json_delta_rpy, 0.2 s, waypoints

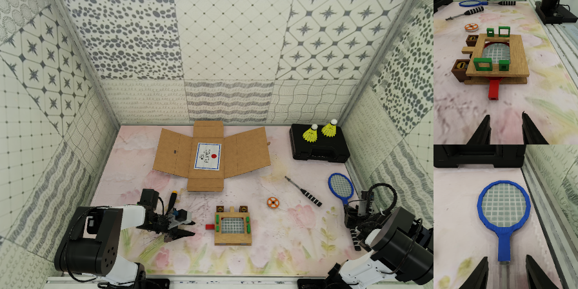R 274 -469 37, 84 -10 -54, -10 -99 2, 41. L 185 143 54, 0 -90 -44, -100 0 1, 34. Camera -109 49 882, 64 1 -77, 0 -100 0

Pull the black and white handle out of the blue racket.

{"right": {"position": {"x": 9.1, "y": -1.8, "z": -12.5}, "rotation": {"roll": 1.0, "pitch": 1.0, "yaw": -1.0}, "grip": 0.46}, "left": {"position": {"x": -0.2, "y": 0.0, "z": -0.2}, "rotation": {"roll": 0.0, "pitch": 0.1, "yaw": 0.0}}}
